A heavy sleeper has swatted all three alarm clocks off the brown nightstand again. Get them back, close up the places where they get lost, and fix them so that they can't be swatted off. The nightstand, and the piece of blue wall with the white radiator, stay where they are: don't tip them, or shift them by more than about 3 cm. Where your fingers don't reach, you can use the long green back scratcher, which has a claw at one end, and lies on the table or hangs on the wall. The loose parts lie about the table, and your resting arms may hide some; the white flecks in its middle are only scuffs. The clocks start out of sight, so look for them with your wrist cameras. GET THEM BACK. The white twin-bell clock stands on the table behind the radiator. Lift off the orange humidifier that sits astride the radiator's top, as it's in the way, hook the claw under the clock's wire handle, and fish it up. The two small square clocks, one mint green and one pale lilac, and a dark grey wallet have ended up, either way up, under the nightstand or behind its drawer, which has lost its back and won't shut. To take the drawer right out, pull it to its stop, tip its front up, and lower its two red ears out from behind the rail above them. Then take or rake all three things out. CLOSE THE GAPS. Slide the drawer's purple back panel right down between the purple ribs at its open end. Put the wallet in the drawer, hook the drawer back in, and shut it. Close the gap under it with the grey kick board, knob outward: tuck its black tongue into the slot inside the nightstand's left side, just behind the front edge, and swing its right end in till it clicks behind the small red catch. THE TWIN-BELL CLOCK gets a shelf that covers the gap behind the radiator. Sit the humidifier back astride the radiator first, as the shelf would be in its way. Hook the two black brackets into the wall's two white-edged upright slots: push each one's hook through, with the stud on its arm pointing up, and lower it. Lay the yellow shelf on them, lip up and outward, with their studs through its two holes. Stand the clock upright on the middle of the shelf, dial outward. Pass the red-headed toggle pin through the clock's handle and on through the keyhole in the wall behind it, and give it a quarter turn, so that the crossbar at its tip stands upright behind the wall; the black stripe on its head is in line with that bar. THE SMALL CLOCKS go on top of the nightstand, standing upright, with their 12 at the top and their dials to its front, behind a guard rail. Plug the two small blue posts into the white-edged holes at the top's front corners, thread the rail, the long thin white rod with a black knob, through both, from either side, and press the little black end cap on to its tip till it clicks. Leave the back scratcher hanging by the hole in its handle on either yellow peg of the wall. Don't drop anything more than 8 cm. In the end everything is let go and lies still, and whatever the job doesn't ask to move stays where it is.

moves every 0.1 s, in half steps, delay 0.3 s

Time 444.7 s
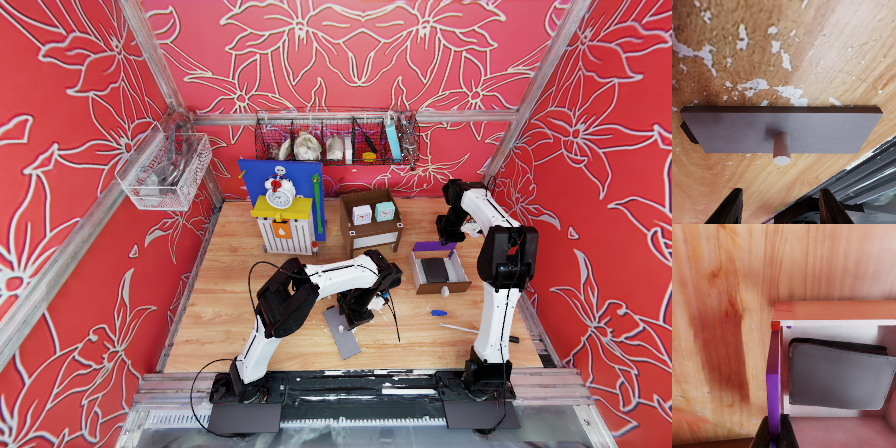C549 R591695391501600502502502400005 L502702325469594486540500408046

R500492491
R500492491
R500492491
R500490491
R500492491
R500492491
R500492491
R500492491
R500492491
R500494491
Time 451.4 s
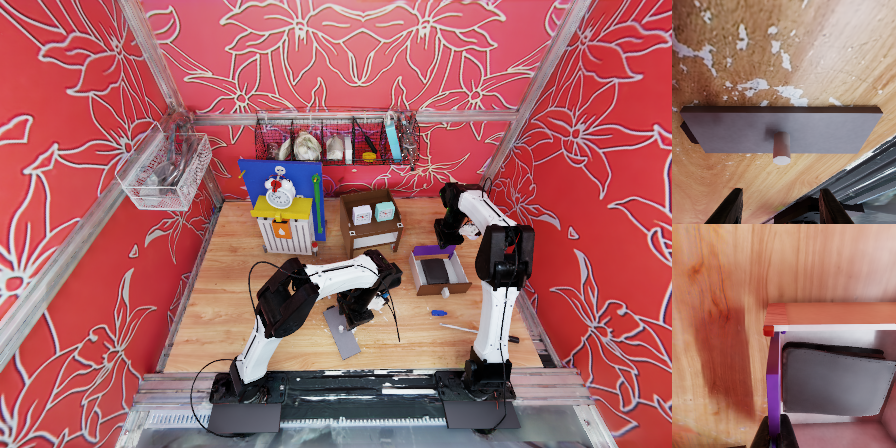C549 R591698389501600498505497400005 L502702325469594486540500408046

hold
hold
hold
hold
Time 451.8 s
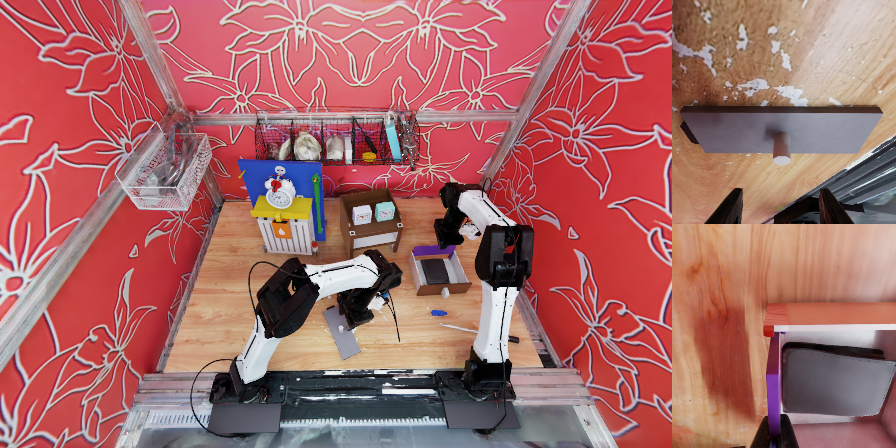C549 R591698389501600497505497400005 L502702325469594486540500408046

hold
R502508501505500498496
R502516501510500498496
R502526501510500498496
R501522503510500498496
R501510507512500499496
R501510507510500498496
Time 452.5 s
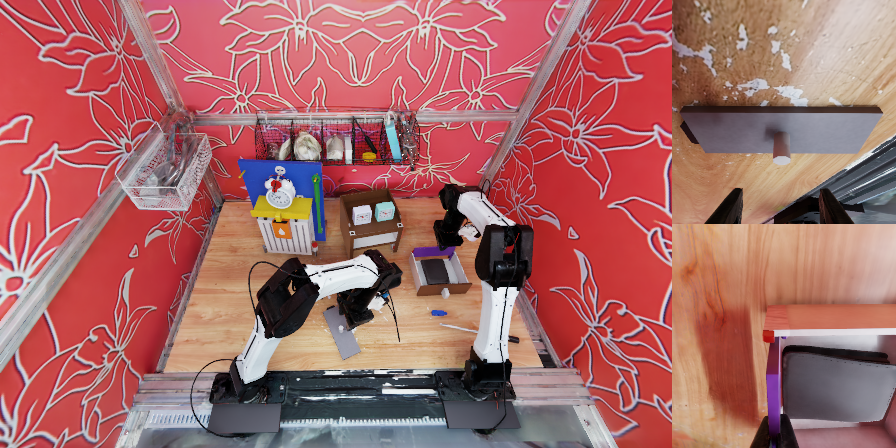C549 R591701389501600497504497400005 L502702325469594486540500408046

R501510507510498498496
R501510507510498498496
R501510507508498497496
R501510507508498497496
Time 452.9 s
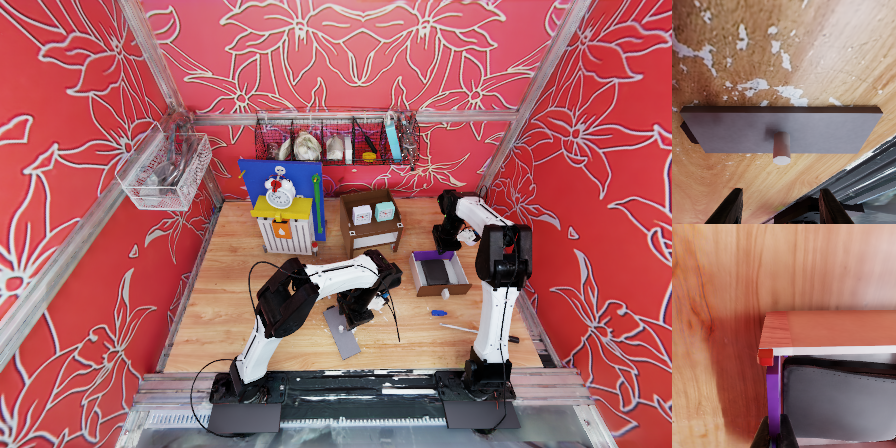C549 R591705388501600497504497400005 L502702325469594486540500408046

R501506507508500497496
R503504508508500497496
R502502505508500497496
R503502504505498498496
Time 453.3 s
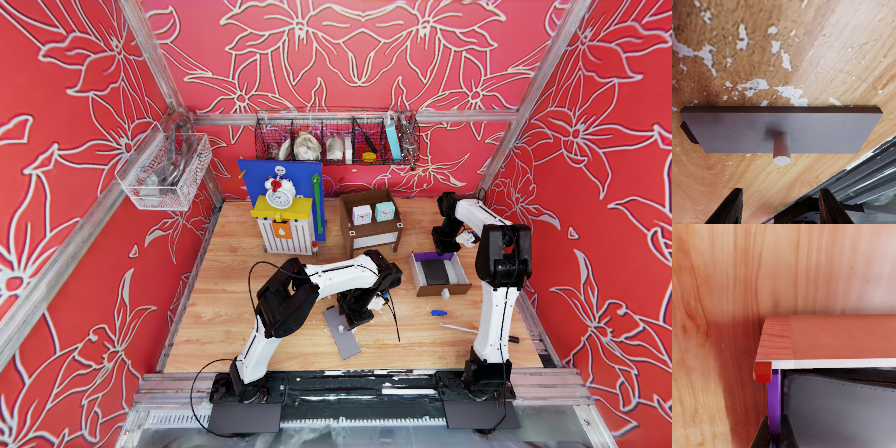C549 R591707388501600498504498400005 L502702325469594486540500408046

R503502504505498498496
R503502504505498498496
R501502503
R502502505
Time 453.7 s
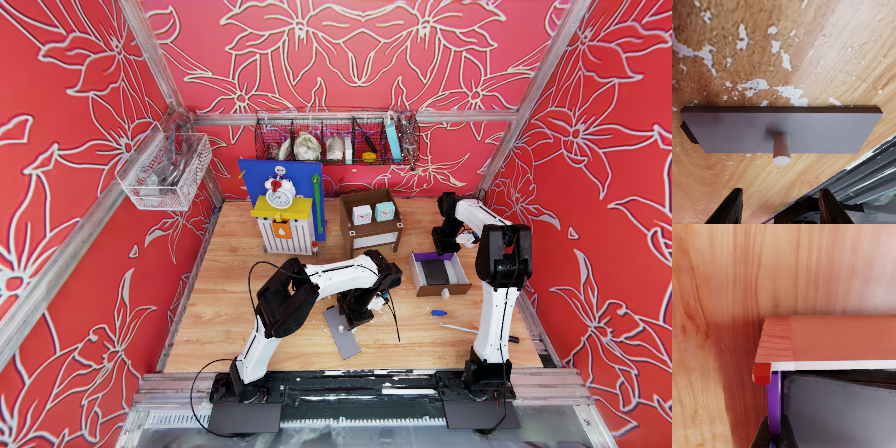C549 R591707388501600498504498400005 L502702325469594486540500408046

R503502504
R503502504
R503502504
R503502504
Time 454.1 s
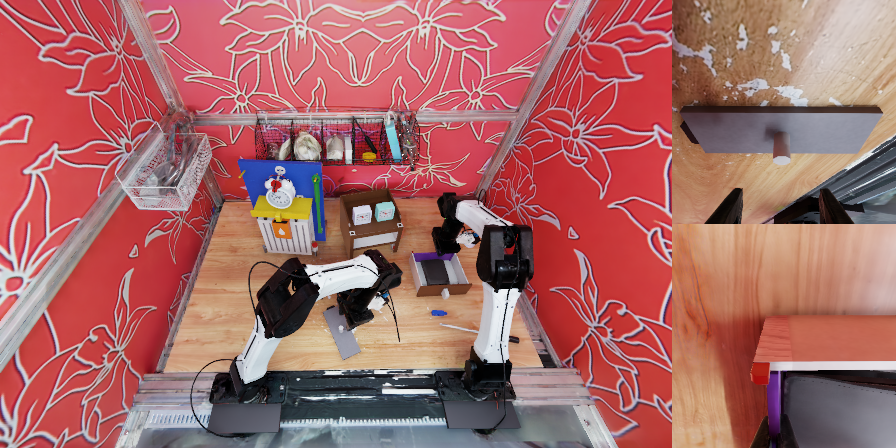C549 R591707388501600500504500400005 L502702325469594486540500408046

R503502504
R503502504
R503502504 L497522501501500498500
R503502504 L496538500502500496500
L496550500
L503544504504500491500
L509536509505500489500
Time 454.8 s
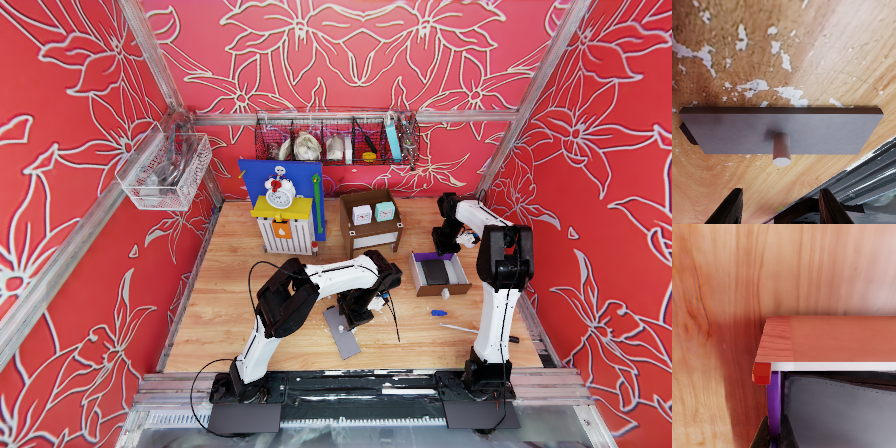C549 R591707388501600500505500400005 L502703325468594486540500408046

L509524509504500491500
L507516508503500493500
L501514503
L494516499500500500500
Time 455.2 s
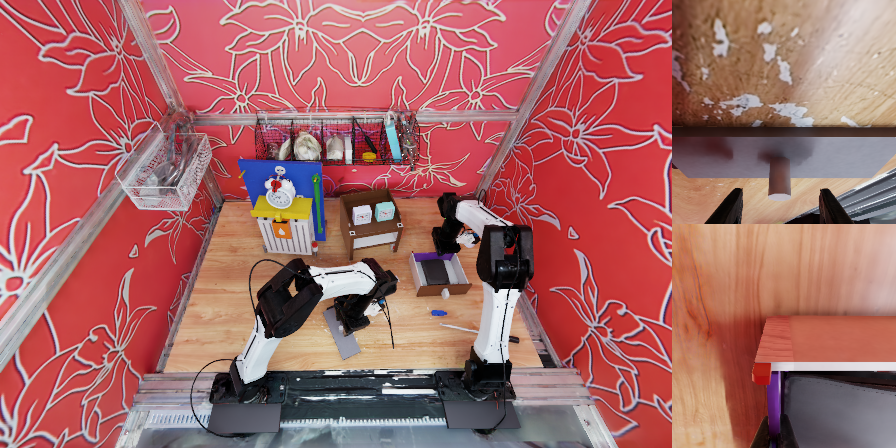C549 R591707388501600500505500400005 L500710324469594486540500408046

L492514498
L494512499
L492514498500500500500
L494508499
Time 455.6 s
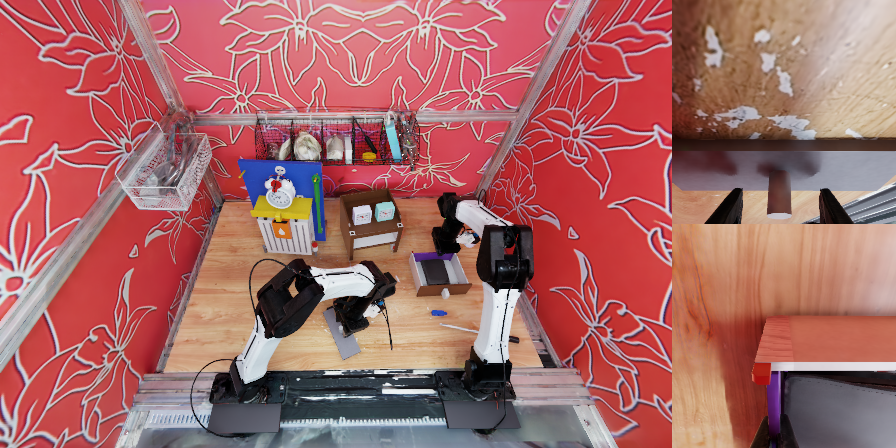C549 R591707388501600500505500400005 L500712324469594486540500408046

L498504504
L501502503
hold
hold
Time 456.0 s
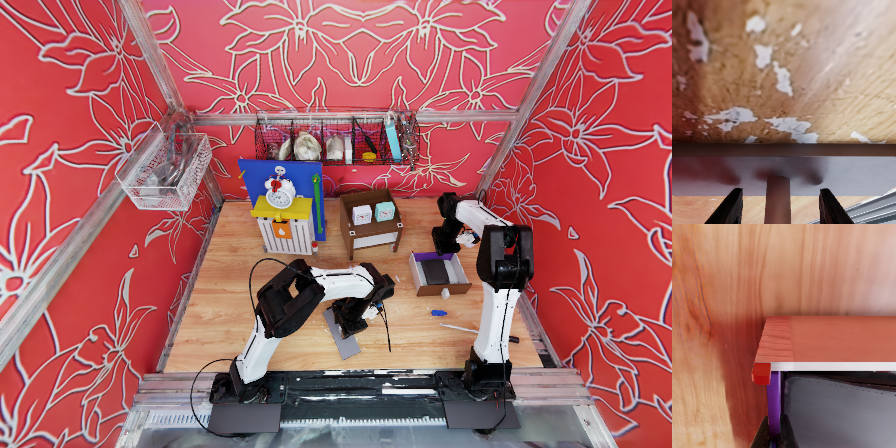C549 R591707388501600500505500400005 L499713323468594486540500408046

hold
hold
hold
hold
hold
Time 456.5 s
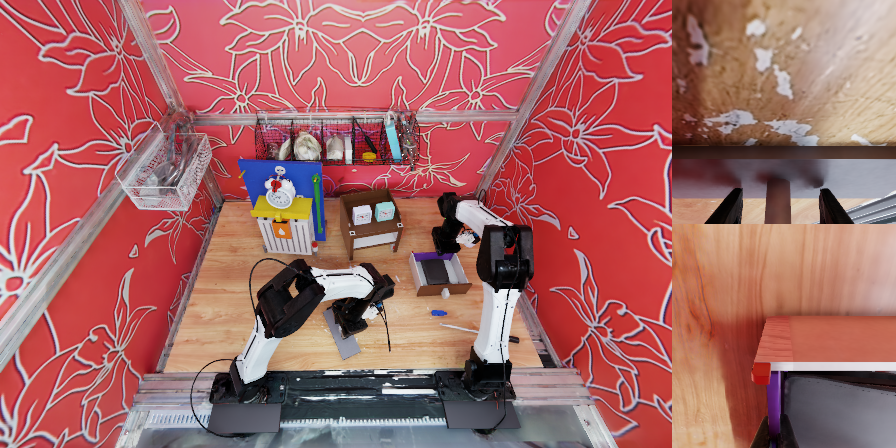C549 R591707389501600501505500400005 L499714323469594486540500408046

hold
L499498502500500500460
L499498502500500500460
L499498502500500500474
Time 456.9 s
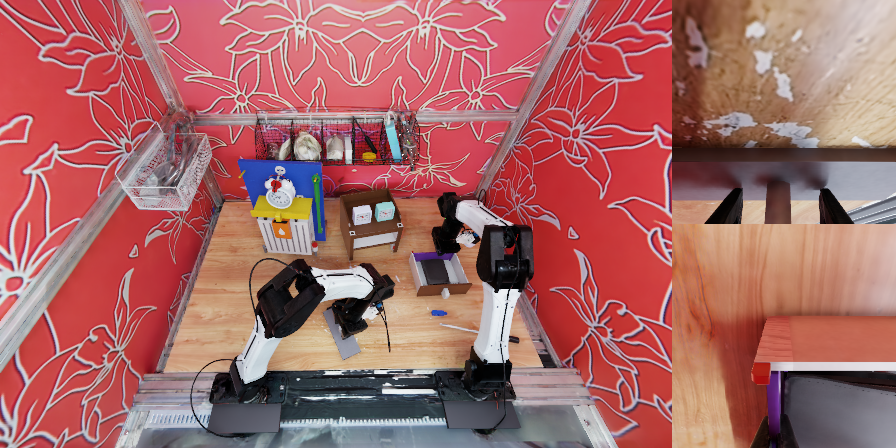C549 R591707389502600501505500400005 L499714323469594486540500408046

L500498500500500500487
L500498500500500500487
L500498500500500500487
hold
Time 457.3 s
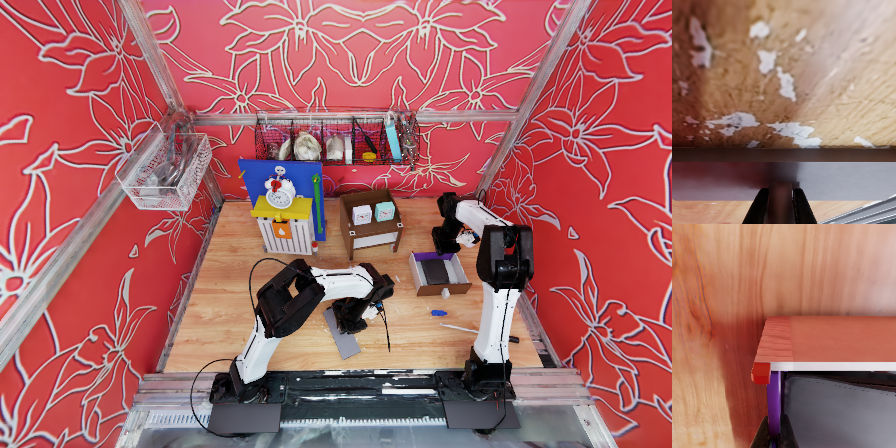C549 R591707389502600501505500400005 L499714323469594486540500408014

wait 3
R501500498 L495468502501498503490
R499498497499502502496 L491438505505496504490
L494438504505496504490
R499498497499502502517 L510432516513496495490
R499498497499502502517 L524436524519496487490
R495498496498502504514 L530440530523496484490
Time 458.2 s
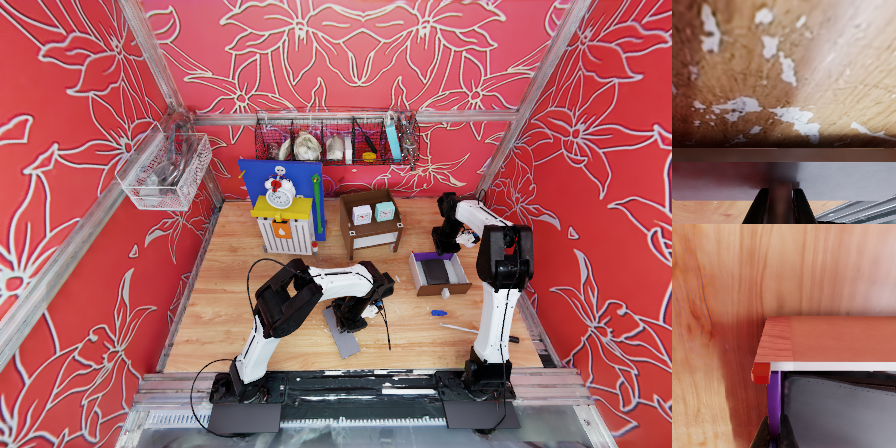C549 R591707389502600501505500400005 L499710324469594487540500408014

R487488485495500511500 L541448544533492482490
R483484483495500511500 L545458554540488481490
R483484483495500511500 L552474564547484480490
R486484487498500510500 L556480573550482477490
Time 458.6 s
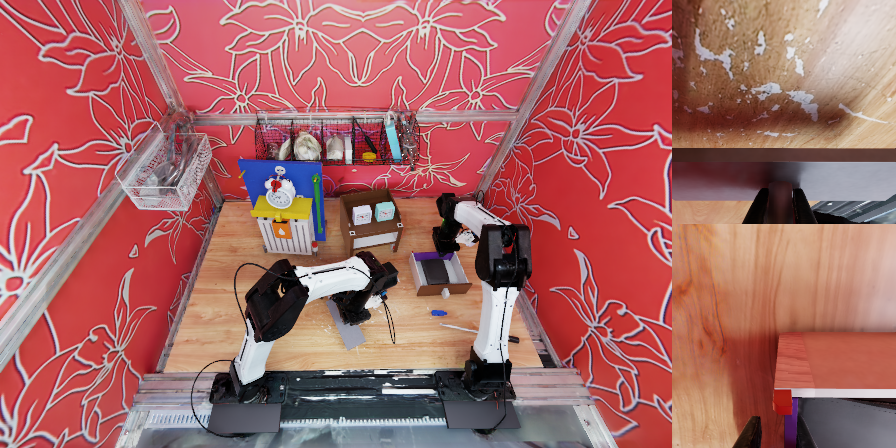C549 R593709391506600503504502400020 L502701327476597494542505409014

R490484493498500508500 L564482576554480474490
R495484497 L569482579556478471490
R497454505513496501500 L564484572551478471490
R498428510522490499500 L559484563546480473490
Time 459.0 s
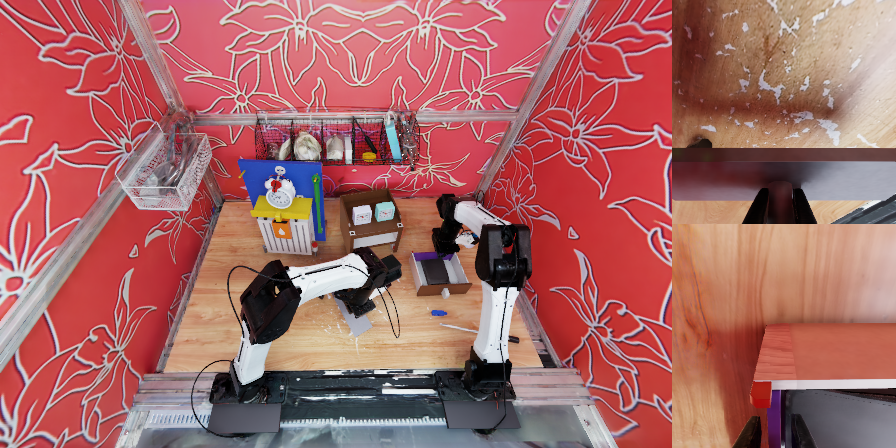C549 R591709389503600499504499400020 L507698335483598511548518414014

R498404514531486499500 L549486556541482475490
R498426510525486498500 L541488544532486480490
R496460489518474495500 L544486547535482477490
R495490473511464492500 L551484555541478473490
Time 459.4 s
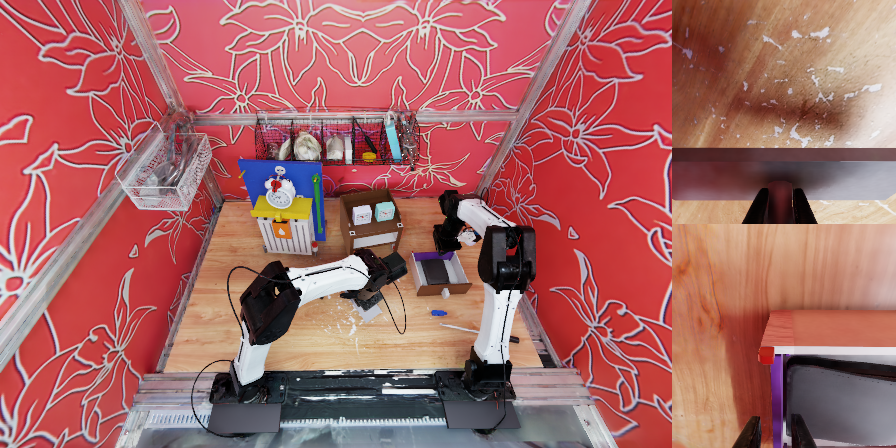C549 R591705389501600503504503400020 L513697343491596528557528422014

R493500459507452490505 L555484561548474469490
R492490465512448488505 L558482565549472466490
R492486470517444488506 L556482564550472464490
R492490470518442486500 L555480566551470462490
